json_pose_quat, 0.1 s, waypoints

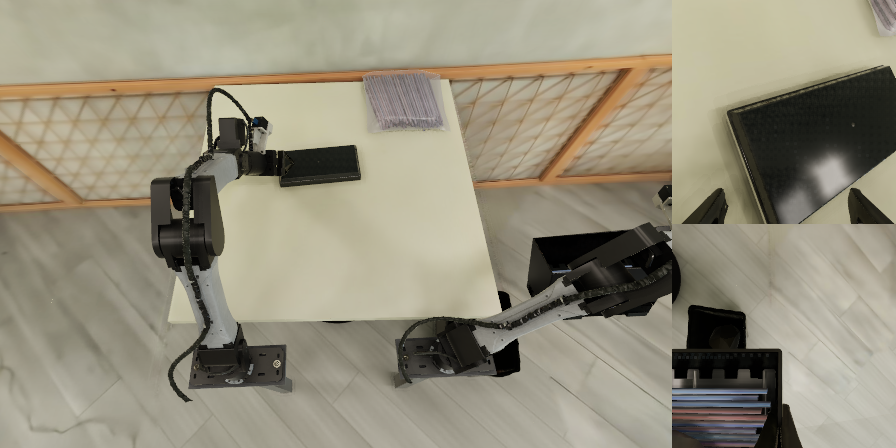R 187 -687 137, 30 -15 -94, -4 -99 14, 2. L 513 145 65, 51 -48 -71, -32 -88 36, 78. Camera -102 -1 859, 47 0 -89, -4 -100 -2
{"right": {"position": [0.187, -0.687, 0.137], "rotation": [0.075, 0.985, -0.011, 0.155], "gripper": 0.002}, "left": {"position": [0.513, 0.145, 0.065], "rotation": [0.229, 0.919, -0.099, 0.304], "gripper": 0.078}}

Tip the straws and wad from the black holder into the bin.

{"right": {"position": [0.164, -0.653, 0.041], "rotation": [0.009, 0.991, 0.117, 0.068], "gripper": 0.000}, "left": {"rotation": [0.232, 0.920, -0.098, 0.300]}}
